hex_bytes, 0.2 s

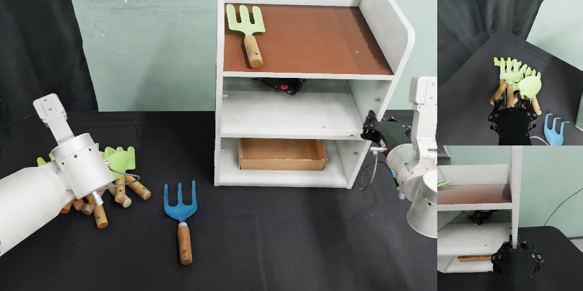R 324 502 567, 1 21 98, 100 0 -1, 11. L -262 634 506, -30 78 55, 81 -9 58, 34. Camera 719, 2 72 69, 100 -3 0

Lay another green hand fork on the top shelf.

800800800800800800FFF7EE7F98458047FA7F8807
